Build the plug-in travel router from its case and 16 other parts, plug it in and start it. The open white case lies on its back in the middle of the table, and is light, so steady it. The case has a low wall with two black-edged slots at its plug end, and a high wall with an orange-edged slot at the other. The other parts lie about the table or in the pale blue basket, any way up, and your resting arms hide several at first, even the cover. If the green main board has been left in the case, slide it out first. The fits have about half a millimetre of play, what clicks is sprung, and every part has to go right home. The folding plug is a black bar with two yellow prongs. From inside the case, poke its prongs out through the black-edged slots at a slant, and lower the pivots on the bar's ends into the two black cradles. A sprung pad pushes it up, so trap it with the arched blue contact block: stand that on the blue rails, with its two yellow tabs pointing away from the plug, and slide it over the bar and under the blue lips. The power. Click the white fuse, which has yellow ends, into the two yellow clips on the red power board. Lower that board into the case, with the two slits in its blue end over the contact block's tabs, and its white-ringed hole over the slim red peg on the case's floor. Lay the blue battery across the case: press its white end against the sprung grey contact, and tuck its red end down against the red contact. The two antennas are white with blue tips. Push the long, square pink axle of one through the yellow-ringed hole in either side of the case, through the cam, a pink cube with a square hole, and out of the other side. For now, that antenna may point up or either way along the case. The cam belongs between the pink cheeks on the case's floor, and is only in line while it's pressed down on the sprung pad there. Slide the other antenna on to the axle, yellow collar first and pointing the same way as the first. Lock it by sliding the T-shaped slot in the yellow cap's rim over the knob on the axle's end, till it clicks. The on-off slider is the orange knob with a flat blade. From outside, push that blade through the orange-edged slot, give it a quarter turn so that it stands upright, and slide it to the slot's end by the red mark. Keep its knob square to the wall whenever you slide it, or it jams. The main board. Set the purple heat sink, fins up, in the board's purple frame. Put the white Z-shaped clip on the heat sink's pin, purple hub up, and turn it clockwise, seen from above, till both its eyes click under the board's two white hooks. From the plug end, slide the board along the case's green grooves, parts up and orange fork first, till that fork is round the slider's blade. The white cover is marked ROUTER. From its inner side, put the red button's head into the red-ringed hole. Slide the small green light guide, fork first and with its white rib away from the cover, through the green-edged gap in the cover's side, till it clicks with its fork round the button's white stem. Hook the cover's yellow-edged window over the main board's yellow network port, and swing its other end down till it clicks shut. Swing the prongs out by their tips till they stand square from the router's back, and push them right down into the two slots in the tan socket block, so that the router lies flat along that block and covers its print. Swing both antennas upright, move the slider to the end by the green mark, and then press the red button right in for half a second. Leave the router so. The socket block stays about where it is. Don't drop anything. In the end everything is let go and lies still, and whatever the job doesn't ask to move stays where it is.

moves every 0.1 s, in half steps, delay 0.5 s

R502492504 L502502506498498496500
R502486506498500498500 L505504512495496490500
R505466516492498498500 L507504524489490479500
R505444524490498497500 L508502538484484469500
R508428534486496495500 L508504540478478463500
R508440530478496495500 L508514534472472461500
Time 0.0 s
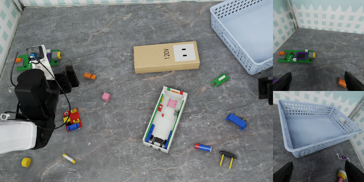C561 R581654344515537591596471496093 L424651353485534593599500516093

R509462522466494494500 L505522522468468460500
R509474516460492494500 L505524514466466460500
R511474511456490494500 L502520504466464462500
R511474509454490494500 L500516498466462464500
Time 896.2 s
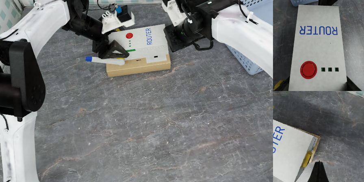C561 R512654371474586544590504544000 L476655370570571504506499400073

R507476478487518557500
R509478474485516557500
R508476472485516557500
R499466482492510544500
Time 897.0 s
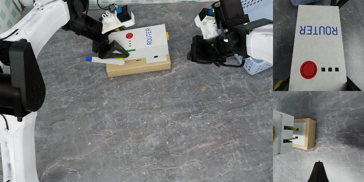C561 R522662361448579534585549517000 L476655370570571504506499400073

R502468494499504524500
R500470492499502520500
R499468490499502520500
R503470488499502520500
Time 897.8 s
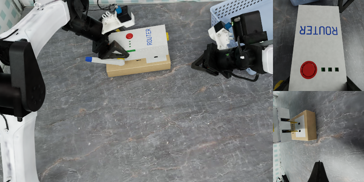C561 R524663355433567532572570503000 L475655370570572504506499400073

R498470500504498508500
R498470500504498508500
R500470500504498508500
R500474500504498506500
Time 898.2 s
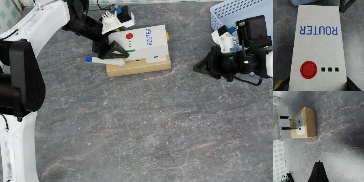C561 R525664353430564531568574500000 L475655370570572504506499400073

R500486500
hold
hold
R500504498
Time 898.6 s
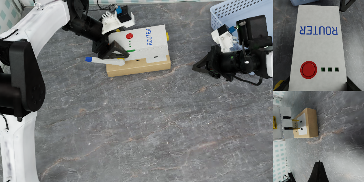C561 R525662353429563531566575501000 L475655370570572504506499400073

R500504500
R502504500
R502504500
R502504500
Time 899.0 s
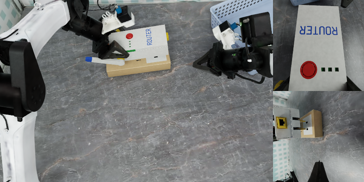C561 R525659354427560532565576503000 L475655370570572504506499400073

R502504500
R500504500
hold
L498496500
L498496500500498502490
L496494498500496504490
L494492496498496506490
L490492499499494510490
L488494499497492512490
L488494499495492512490
L488494497495492512490
L490496499497492510490
L492498502499494510490
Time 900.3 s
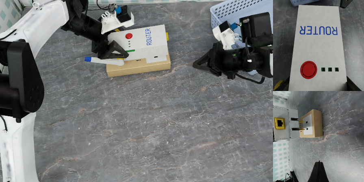C561 R525659354427560532565576503000 L475654369569572504507499400073

L492502504500494508490
L490510505498494506490
L490512505498494504490
L492512506
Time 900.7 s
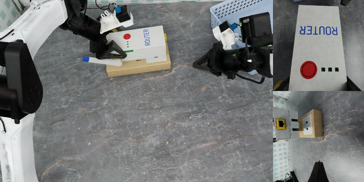C561 R525659354427560532565576503000 L474654368566575504509497400073

L494508506
L496504508
L496504508
L496504508
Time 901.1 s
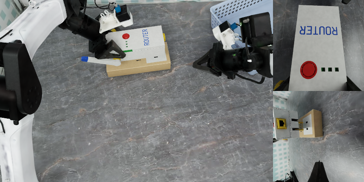C561 R525659354427560532565576503000 L473654368564576505510497401073

L496502508
L498502506
hold
hold
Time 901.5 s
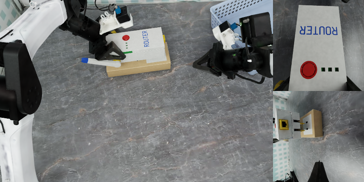C561 R525659354427560532565576503000 L473654368564576504511496401073

hold
hold
hold
hold
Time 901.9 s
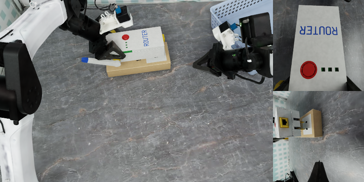C561 R525659353427561532565576502000 L472655369563577505512497401073

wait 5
L502500500
hold
L502502500
hold
hold
hold
L502504498
L502506498
L500508498
L500512496
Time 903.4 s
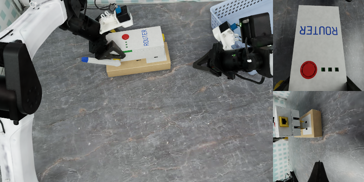C561 R525660354427561532565576502000 L472655369563577506513498401073

L500514494
L500518494
L500518494
L500518494
L500520494
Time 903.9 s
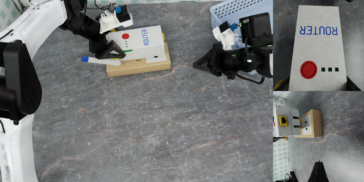C561 R525660354427561532565576502000 L472655369563577507513498401073

L500520494
L500520494
L500522494
L500524494
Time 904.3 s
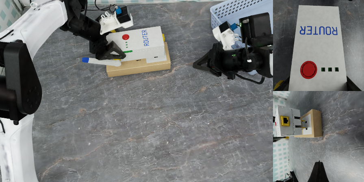C561 R525660354427561532565576502000 L472656369563577507513499401073

L498524492
L498522492
L498522492494500502490
L496522492494500504490
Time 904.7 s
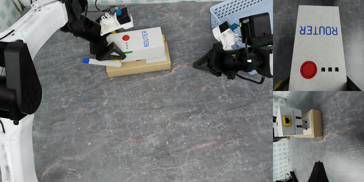C561 R525660354427561532565576502000 L472657370564577507513499401073

L496522492494500504490
L496522492494500504490
L496522492494500504490
L496522492494500504490
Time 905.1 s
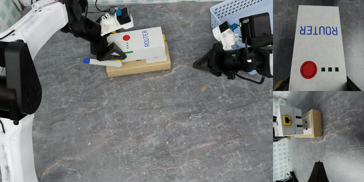C561 R525660354427561532565576502000 L473657370564576508512500401073

L496520492494500504490
L496520492494500504490
L496520492494500504490
L496520492494500504490
L496518492494500504490
L496518492496500504490
